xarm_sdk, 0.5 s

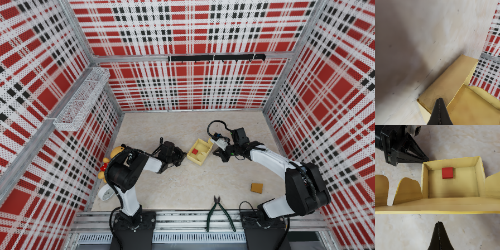R 303 -105 125, 26 66 -71, 83 -52 -18, 0. L 347 64 40, 53 -62 -58, 51 -31 80, 0. Camera -123 35 884, 64 1 -77, 0 -100 -2
right.set_servo_cartesian([302.6, -105.4, 125.5, -166.0, -43.3, 48.3])
right.set_gripper_position(0)
left.set_servo_cartesian([347.3, 64.4, 39.8, 125.8, 8.9, 46.5])
left.set_gripper_position(0)

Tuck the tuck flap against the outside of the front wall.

right.set_servo_cartesian([311.1, -85.5, 130.9, -166.3, -42.7, 47.3])
left.set_servo_cartesian([351.9, 59.1, 43.4, 125.7, 8.9, 46.6])
